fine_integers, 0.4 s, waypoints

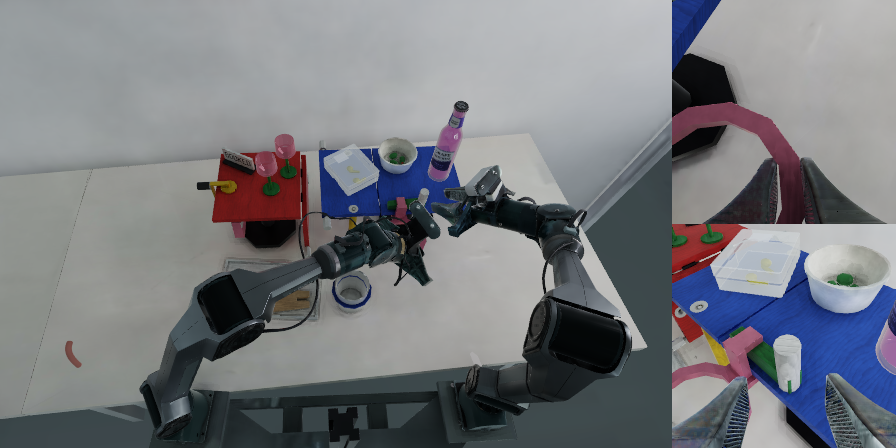R 363 -248 244, 60 65 -46, 73 -69 -2, 46. L 283 -189 167, 34 -54 -77, -89 -45 -7, 15. Camera -123 11 916, 54 -3 -84, -4 -100 1
36287,-24814,24404,-21858,-9244,-13058,4567,28317,-18903,16739,22896,-14513,8736,1506

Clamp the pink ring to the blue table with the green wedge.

36833,-25825,24343,-22215,-9092,-13309,4600,28321,-18899,16738,22908,-14486,8729,0
